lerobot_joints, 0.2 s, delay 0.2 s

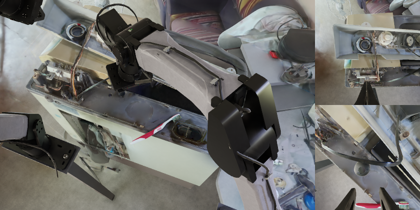R joints 62 125 113 -60 1 17, 234 131 119, 15 26 -96, 71 -70 -8, 38. L joints 17 65 74 -68 10 15, 259 363 260, 52 0 -85, 0 -100 0, 0. Camera -76 -77 705, 42 16 -89, 36 -93 0
{"right_j1.pos": 62.0, "right_j2.pos": 125.4, "right_j3.pos": 113.0, "right_j4.pos": -59.8, "right_j5.pos": 1.2, "right_j6.pos": 16.8, "right_grip.pos": 41, "left_j1.pos": 16.9, "left_j2.pos": 64.6, "left_j3.pos": 73.7, "left_j4.pos": -68.1, "left_j5.pos": 9.7, "left_j6.pos": 14.6, "left_grip.pos": 0}

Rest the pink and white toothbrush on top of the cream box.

{"right_j1.pos": 60.5, "right_j2.pos": 117.4, "right_j3.pos": 102.8, "right_j4.pos": -60.4, "right_j5.pos": 1.1, "right_j6.pos": -6.2, "right_grip.pos": 42, "left_j1.pos": 16.9, "left_j2.pos": 64.6, "left_j3.pos": 73.7, "left_j4.pos": -68.1, "left_j5.pos": 9.7, "left_j6.pos": 14.6, "left_grip.pos": 0}
